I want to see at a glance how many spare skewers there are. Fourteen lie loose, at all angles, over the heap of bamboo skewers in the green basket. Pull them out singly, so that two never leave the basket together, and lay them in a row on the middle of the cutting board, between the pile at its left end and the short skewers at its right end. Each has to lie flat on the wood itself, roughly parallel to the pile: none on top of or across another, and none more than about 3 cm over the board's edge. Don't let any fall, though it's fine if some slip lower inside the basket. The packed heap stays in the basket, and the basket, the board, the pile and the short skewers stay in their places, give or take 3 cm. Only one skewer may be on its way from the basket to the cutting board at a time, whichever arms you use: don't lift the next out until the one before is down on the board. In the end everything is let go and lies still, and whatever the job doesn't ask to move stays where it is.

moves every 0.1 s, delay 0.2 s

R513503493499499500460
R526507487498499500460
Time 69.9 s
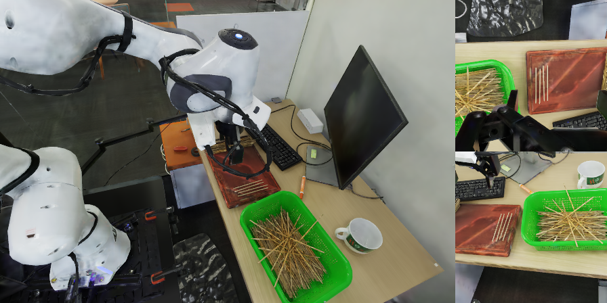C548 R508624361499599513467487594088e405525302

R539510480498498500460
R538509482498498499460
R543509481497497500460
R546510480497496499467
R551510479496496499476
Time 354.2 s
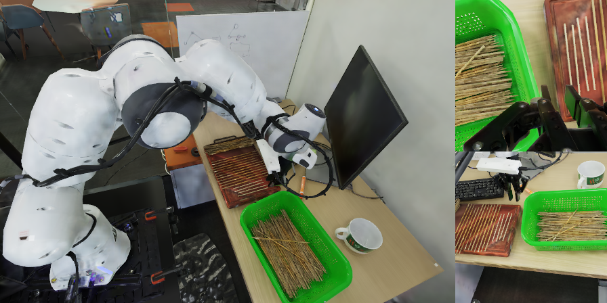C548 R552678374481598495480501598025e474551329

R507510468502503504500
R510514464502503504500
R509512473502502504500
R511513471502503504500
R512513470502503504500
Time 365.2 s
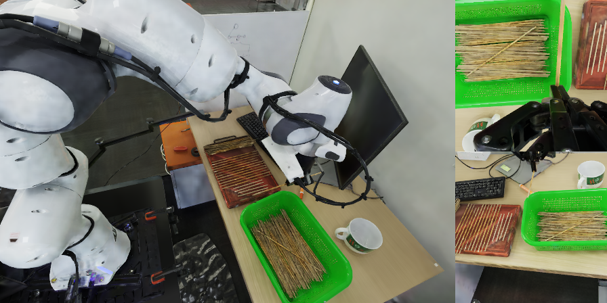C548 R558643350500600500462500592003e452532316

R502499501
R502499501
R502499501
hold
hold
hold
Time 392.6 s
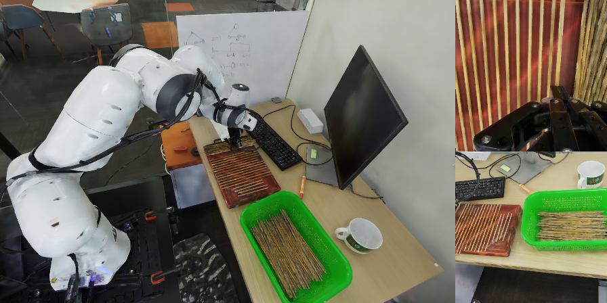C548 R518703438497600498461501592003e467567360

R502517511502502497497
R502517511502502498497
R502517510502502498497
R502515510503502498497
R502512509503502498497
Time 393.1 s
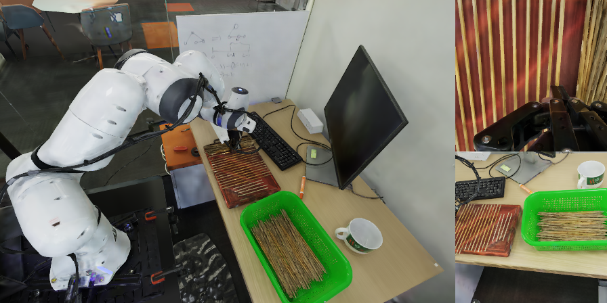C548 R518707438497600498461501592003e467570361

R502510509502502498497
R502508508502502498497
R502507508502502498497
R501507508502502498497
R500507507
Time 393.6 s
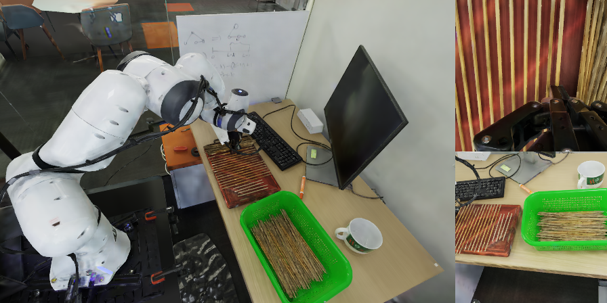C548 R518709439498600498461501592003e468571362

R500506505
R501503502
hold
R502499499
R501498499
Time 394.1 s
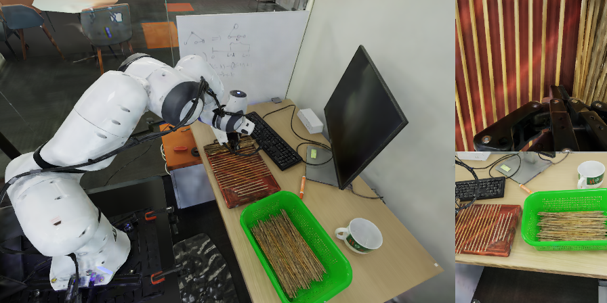C548 R518711441499600500463500593003e467573363

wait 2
R499499499
R499499499
R498499499
R498499499
R498499499
R498499499
R498499499
R498499499
R499499499
R499499499
R499499499
R498499499
R499499499500499500514
R499499499500499500506
R499499499500499500505
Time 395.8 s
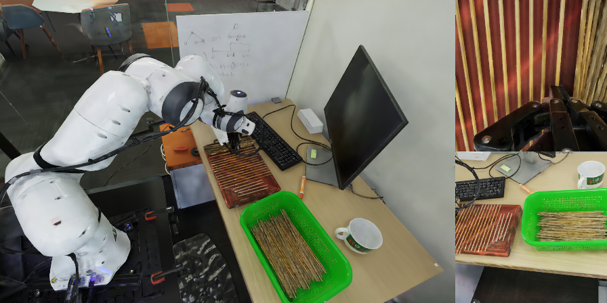C548 R519711441499600500463500593003e467573363

hold
hold
hold
hold
hold
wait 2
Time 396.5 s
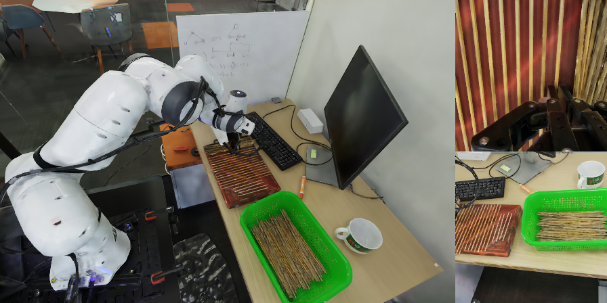C548 R518711441499600500462500593009e467573363

hold
hold
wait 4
R500478500
R500455500
R501436491500501500540
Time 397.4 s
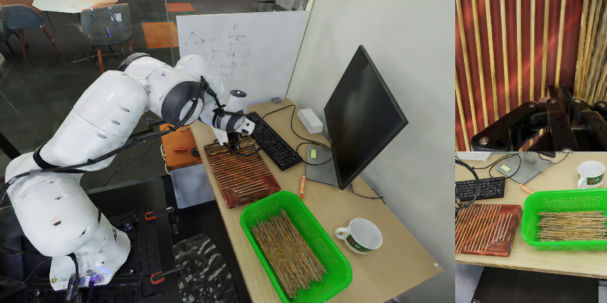C548 R518711441499600500462500592009e467573363

R501425480499501501540
R500424468498501502540
R499426461497501503540
R497430458498501504540
R496432458498501504540
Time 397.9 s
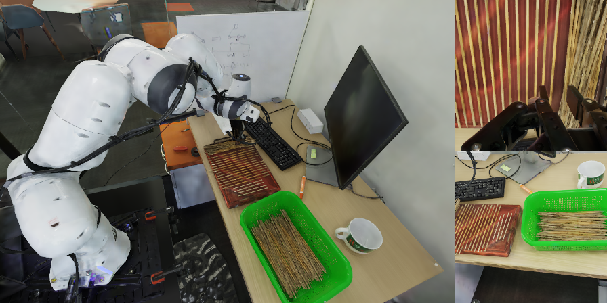C548 R522689439502600502462499592033e464559356

R495433459499501504540
R495433460499501504533
R494433461499501504524
R495433461499501503515
R495433462500501503507
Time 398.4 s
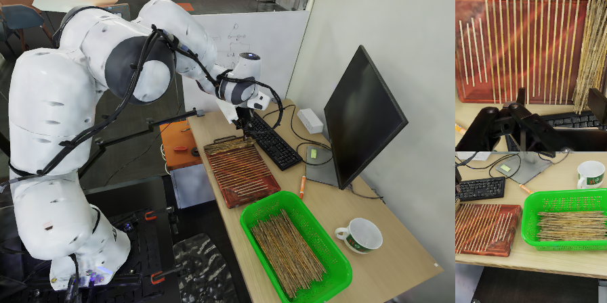C548 R526663425502600500462500592076e456543343

R496433463500501504500
R494453475500501504500
R493472486501501504500
R491491496501500504500
R491501501501500504500
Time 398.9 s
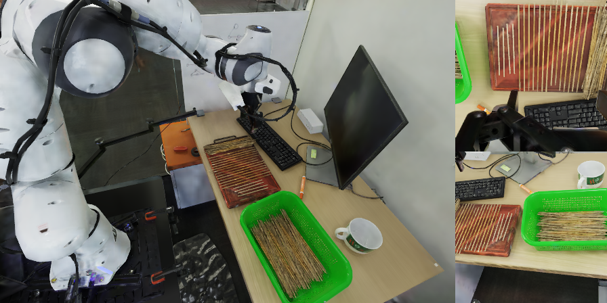C548 R528640412503600500462501592088e447533332

R493502503500501504500
R495500504501501504500
R496499504501501503500
R498498504
R500498503
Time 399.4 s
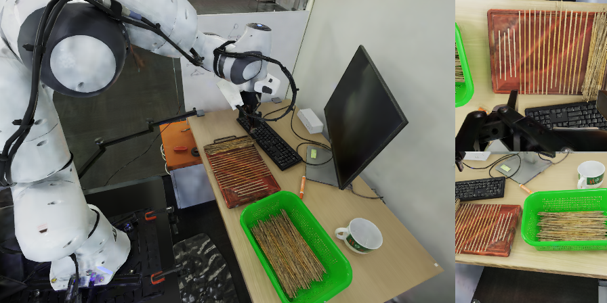C548 R526640410501600500462501593087e445532330

R502498503
R502498503
R502499502
R502501502
R502502501
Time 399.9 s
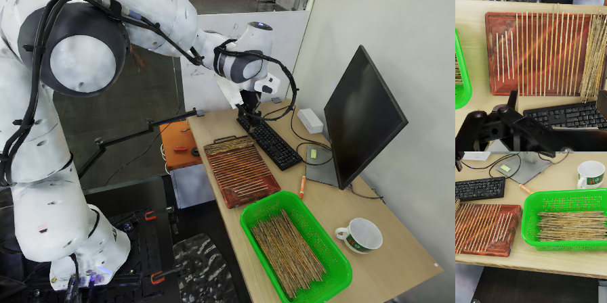C548 R525639411499600500462499593087e445532330

R502503501
R502502500
R501502500
hold
hold
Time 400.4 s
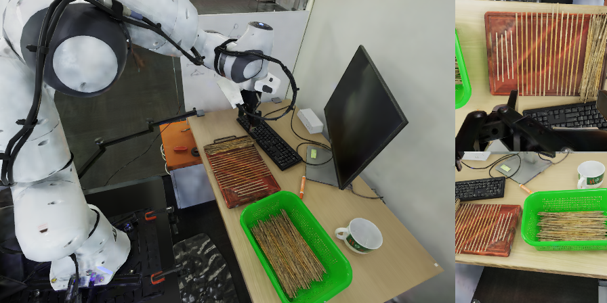C548 R525639411499600500462499593087e446533331

hold
hold
hold
hold
hold
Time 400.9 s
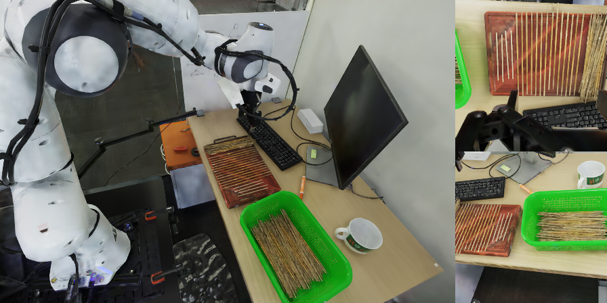C548 R526639411499600500462499593087e446533331

hold
hold
hold
hold
hold
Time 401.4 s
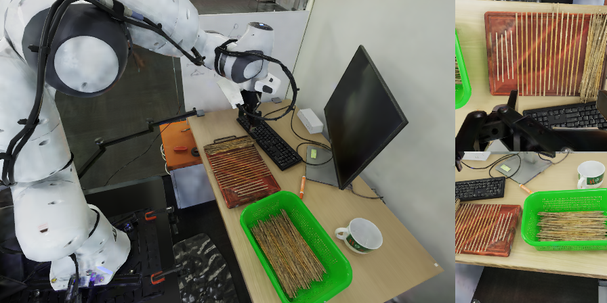C548 R526639411499600500462499593087e446533331

hold
hold
hold
hold
hold
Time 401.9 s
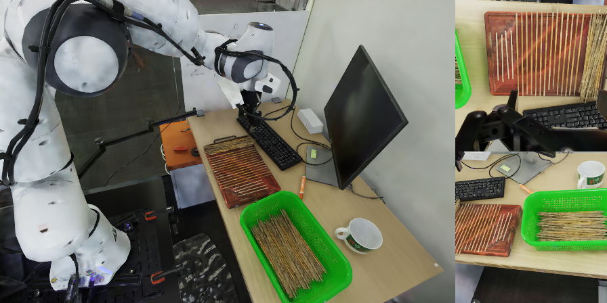C548 R526639411499600500462499593087e446533331

done
